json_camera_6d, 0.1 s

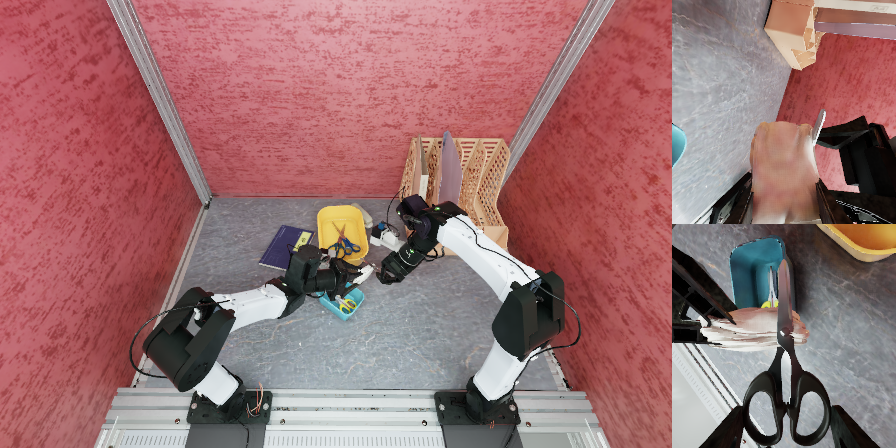R 145 137 809, -42 64 64, 63 -30 72, 57. L 66 144 821, 89 -1 45, 25 -82 -51, 37. Camera 885, 2 -64 -77
{"right": {"position": [0.145, 0.137, 0.809], "rotation": [-0.655, -0.704, 0.275, 0.627, -0.304, 0.718], "gripper": 0.057}, "left": {"position": [0.066, 0.144, 0.821], "rotation": [-0.376, -0.566, 0.733, 0.252, -0.824, -0.507], "gripper": 0.037}}

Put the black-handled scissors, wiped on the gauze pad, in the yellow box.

{"right": {"position": [0.146, 0.138, 0.808], "rotation": [-0.660, -0.698, 0.278, 0.626, -0.305, 0.718], "gripper": 0.016}, "left": {"position": [0.052, 0.126, 0.823], "rotation": [-0.347, -0.593, 0.727, 0.253, -0.805, -0.536], "gripper": 0.000}}
